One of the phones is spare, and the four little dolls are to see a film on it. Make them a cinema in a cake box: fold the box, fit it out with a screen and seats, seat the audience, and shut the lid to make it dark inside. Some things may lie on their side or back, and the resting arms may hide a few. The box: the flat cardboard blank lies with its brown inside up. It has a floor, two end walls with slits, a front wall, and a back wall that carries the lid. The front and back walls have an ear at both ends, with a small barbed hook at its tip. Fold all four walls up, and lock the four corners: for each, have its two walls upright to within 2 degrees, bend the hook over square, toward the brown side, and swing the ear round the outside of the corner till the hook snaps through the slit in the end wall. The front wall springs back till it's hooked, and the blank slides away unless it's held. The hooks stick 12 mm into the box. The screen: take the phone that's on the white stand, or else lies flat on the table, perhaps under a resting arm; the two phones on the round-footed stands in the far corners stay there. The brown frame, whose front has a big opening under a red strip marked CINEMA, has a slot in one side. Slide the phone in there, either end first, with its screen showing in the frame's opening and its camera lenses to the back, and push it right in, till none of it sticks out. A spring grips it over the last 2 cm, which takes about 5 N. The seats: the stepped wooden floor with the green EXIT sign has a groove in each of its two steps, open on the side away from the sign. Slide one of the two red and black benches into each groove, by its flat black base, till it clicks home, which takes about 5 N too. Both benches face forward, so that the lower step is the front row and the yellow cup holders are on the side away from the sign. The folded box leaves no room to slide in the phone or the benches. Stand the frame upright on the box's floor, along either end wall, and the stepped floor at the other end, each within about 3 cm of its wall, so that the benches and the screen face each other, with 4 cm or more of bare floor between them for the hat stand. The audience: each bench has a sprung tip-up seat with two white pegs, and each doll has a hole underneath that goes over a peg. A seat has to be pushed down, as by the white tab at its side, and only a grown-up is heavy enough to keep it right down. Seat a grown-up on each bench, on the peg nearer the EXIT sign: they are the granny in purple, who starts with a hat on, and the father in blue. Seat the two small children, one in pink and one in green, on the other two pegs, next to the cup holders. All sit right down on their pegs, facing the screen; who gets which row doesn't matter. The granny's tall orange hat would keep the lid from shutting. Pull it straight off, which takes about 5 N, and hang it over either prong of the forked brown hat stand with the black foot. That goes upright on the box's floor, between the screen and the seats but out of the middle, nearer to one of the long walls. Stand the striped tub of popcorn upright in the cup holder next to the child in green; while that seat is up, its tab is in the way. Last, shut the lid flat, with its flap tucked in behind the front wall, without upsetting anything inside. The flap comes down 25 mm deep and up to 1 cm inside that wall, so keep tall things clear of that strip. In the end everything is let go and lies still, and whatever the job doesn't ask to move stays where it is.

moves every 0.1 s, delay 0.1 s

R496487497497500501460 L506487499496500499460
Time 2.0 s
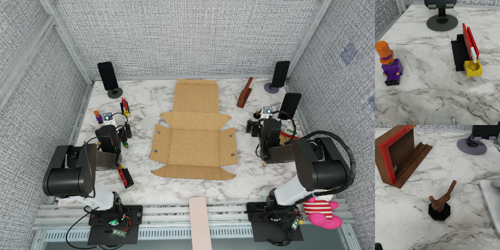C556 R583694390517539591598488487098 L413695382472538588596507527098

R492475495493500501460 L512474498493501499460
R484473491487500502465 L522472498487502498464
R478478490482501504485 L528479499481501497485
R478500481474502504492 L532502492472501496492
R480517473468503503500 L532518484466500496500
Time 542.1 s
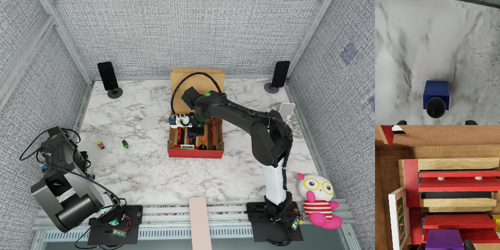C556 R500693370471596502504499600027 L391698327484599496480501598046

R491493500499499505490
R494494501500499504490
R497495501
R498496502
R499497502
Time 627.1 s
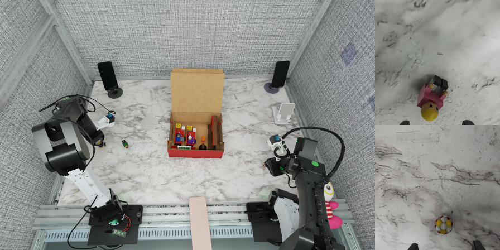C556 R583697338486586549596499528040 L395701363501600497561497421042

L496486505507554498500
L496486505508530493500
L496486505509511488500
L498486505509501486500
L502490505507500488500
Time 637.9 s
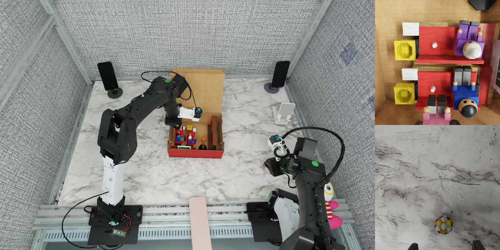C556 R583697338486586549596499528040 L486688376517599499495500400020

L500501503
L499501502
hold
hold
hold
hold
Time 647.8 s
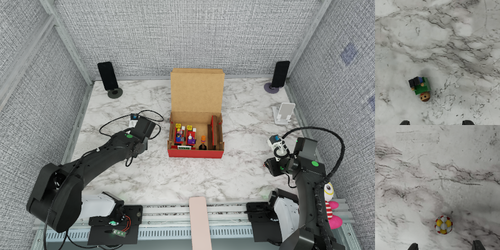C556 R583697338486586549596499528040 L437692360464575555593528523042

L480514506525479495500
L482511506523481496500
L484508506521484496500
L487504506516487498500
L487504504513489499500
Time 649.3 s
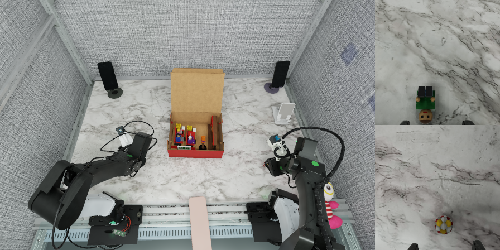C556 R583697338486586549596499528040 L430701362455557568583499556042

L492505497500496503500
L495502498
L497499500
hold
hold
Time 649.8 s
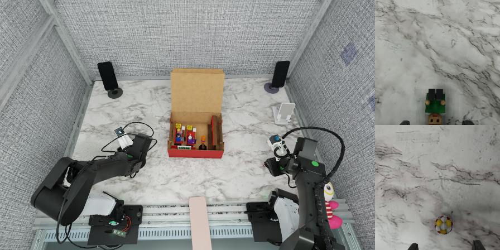C556 R583697338486586549596499528040 L428702362451555567581500559042

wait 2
L498508502499501500500
L496514505499502500500
L495517507
L500512508500504499500
L504507511502505498500
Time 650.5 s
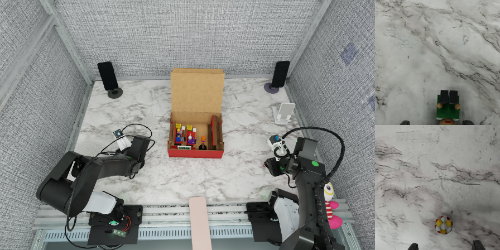C556 R583697338486586549596499528040 L425706361448556565579503561042

L505505511502505498500
L504507510501505498500
L504508509501505498500
L504507509501505498500
L505506508501504498500
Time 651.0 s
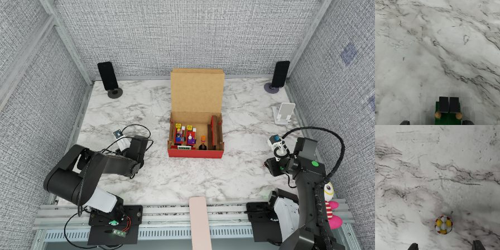C556 R583697338486586549596499528040 L424709363449555566580502560042

L505505509501504498500
L506503507500504498500
L506502506500504498500
L506501505500504498492
L506501504500504498492
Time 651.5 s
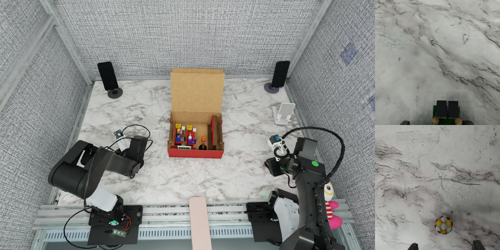C556 R583697338486586549596499528040 L424711364449554567580502559040

L506502504499504498493
L506502503499503498500
L505502503499503498500
L503501502
L502500502
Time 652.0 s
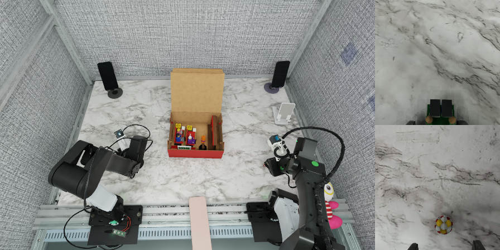C556 R583697338486586549596499528040 L425711365452555568582501558033

L502500501
L501500501500500500492
L501500501500500500492
L501500501500500500495
hold
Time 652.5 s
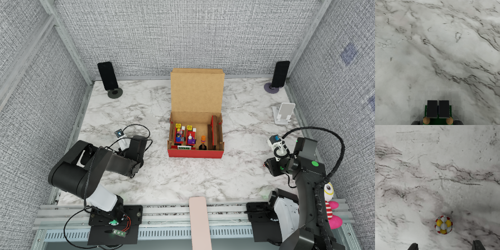C556 R583697338486586549596499528040 L425711365452555568582501557026

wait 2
L501500500500500500492
L501500500500500500492
L500500500500500500486
L500500500500500500487
L500500500500500500487
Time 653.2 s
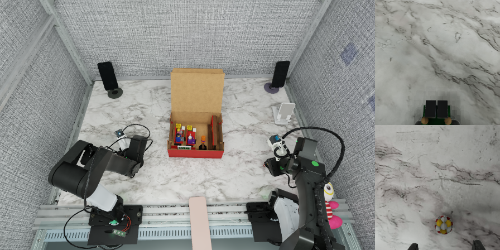C556 R583697338486586549596499528040 L425711365452555568582501557020

L500500500500500500492
L500500500500500500492
L500500500500500500492
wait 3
L500487500497500498490
L500474500494500496490
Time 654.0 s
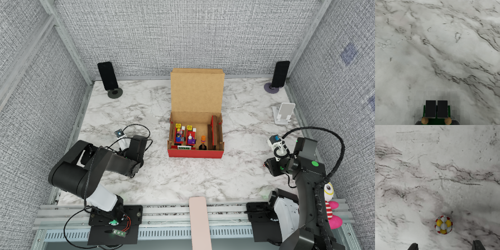C556 R583697338486586549596499528040 L425711365452556568582501557020

L501471499489500492490
L498476496484500489490
L497493489476501488490
L497503483472502488490
L500503482472502486490
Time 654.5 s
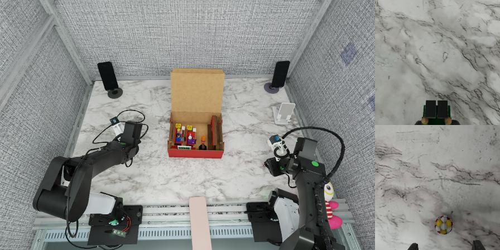C556 R583697338486586549596499528040 L426699369460568561582498557020

L502500483473502486490
L503499483473503485490
L503499482473503485490
L503505482473504485490
L504511482474504485490
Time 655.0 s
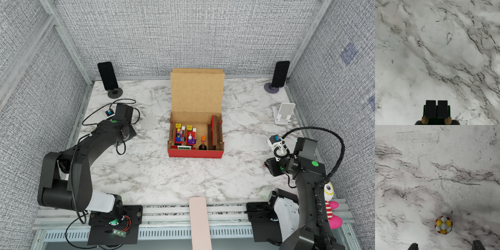C556 R583697338486586549596499528040 L425696368474588539583500556020

L505516482474504485490
L505516482475504484490
L505513484476504484490
L505511485477504484490
L505506486483503488490
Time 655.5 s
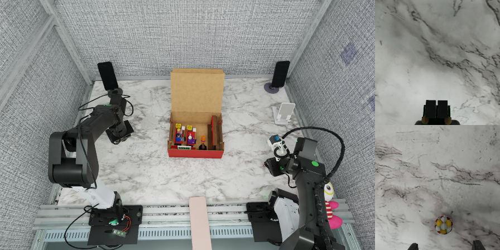C556 R583697338486586549596499528040 L425701367490599511584502554020

L505505485484503488490
L505505484483503488490
L503504487484502489490
L503506486482502488490
L504505483481502487490
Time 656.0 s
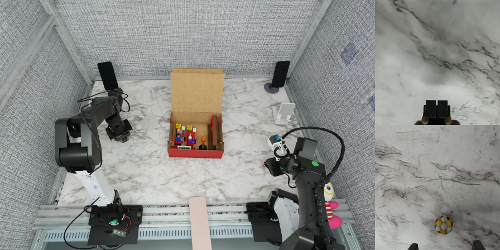C556 R583697338486586549596499528040 L426704367503600494585501553020

L504503484483502488490
L504501483487502492490
L504497483491501495490
L504495485493501496490
L502495487495500497490
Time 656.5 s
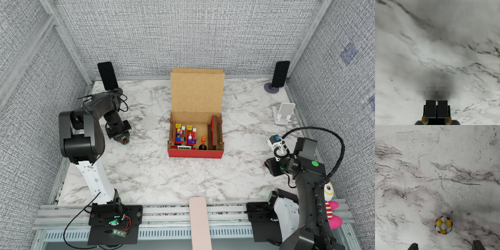C556 R583697338486586549596499528040 L426706366511598481586500551020

L502496489495500497490
L501497490496500498490
L500498493497500499490
L500498496
L500499498
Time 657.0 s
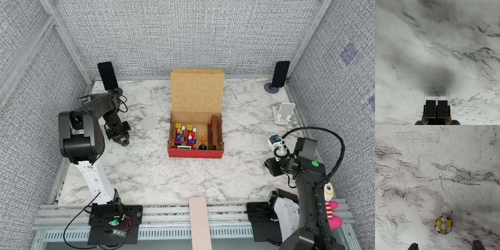C556 R583697338486586549596499528040 L427705363513597477586500551020

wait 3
L500503501
L500506501
L500509501
L500511501
L500512500
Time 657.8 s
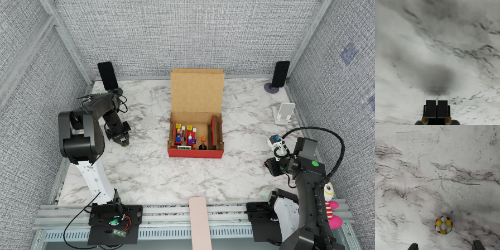C556 R583697338486586549596499528040 L427705364513597478586500551020

L500511499
L500510498
L500509497
L500509497
L500509497
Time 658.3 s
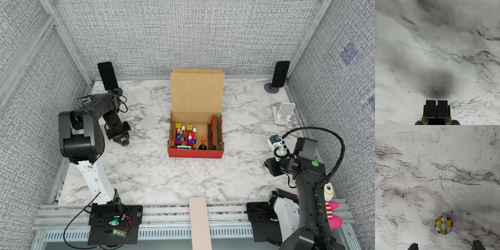C556 R583697338486586549596499528040 L426706364513597478586500551020

L500507498
L500505499
L500502500
L500502500
L500502500
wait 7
L499502501500500500509
L498503502
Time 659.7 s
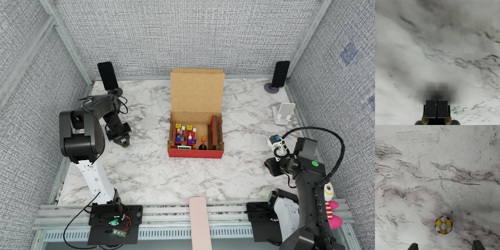C556 R583697338486586549596499528040 L426707363513596477586500551020

L498503502
L498503502
L498502502
L498502502
L498502502
L498502502
L498502502
L498502502
L498502502
L498503502
L498502502
L499502502
L499502502
L499502502499501501516
L499502502499501501516
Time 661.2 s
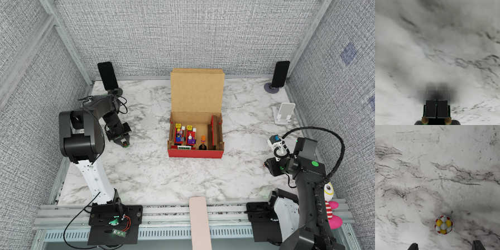C556 R583697338486586549596499528040 L426708363514596477586500551024

L499499501500501501510
L499492502
L499491502
L499491502
L499481503
L498471504
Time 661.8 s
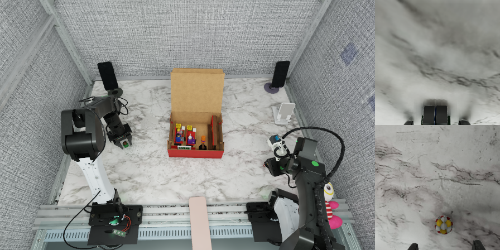C556 R583697338486586549596499528040 L426710364514596476586501551036

L498463504
L498459502
L500470497
L500481494
L501490492
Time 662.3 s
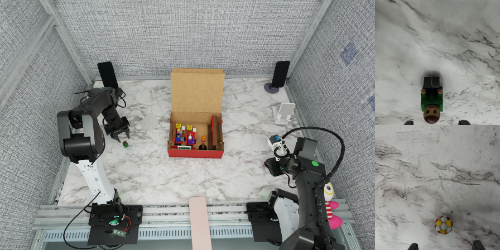C556 R583697338486586549596499528040 L426701367512597479586500550036

L500492494
L500492496
L500493497
L500493498
L500494500
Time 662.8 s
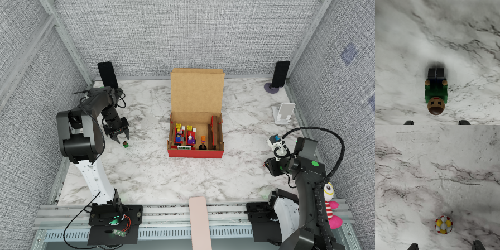C556 R583697338486586549596499528040 L426700365513596476586501550036

L500496501
L500498501
hold
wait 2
L501501500505499503507
L502501500510499507507
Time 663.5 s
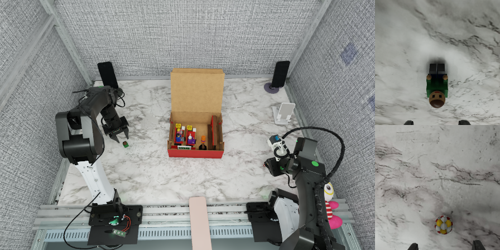C556 R583697338486586549596499528040 L425698365513597477586501550037

L502501500515499510500
L502503502517499512500
L502505507519499512500
L501507509519499513500
L499507510520498513500
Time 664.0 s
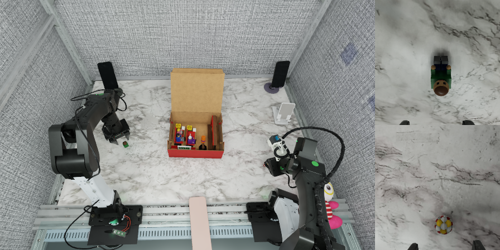C556 R583697338486586549596499528040 L426696362503600494586500551042

L499505511521498513500
L498505512516498510500
L498504514511498506500
L498505514507498504500
L499507510504499502500
